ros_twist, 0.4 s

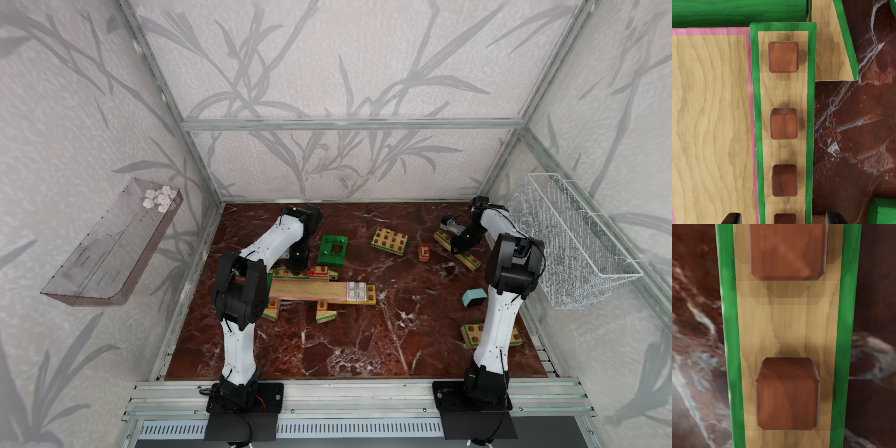R 475 -402 20, 13 9 -99, 56 -83 0, 31. L 352 189 103, 0 18 -98, 100 -6 -1, 37. Camera -116 56 886, 64 0 -77, -1 -100 -1

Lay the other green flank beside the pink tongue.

right_twist: {linear: {x: -0.074, y: 0.083, z: 0.140}, angular: {x: -0.03, y: -0.04, z: 0.38}}
right_gripper: {position: 0.000}
left_twist: {linear: {x: 0.000, y: 0.000, z: 0.000}, angular: {x: 0.00, y: 0.00, z: 0.00}}
left_gripper: {position: 0.036}
